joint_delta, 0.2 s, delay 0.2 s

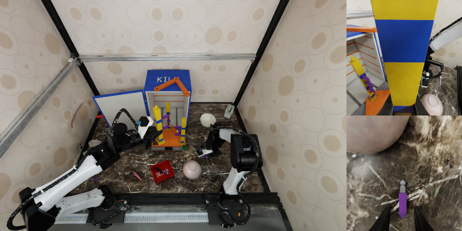R joints 0 102 56 -49 -13 -112, 263 -261 17, -10 24 -96, 93 36 0, 31. L joints -43 57 50 -3 16 4, 236 30 342, 51 -84 -16, -86 -52 -1, 22. Camera -145 -36 907, 64 0 -77, -1 -100 0

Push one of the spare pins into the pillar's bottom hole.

R500507497511500501501 L500500500500500500478
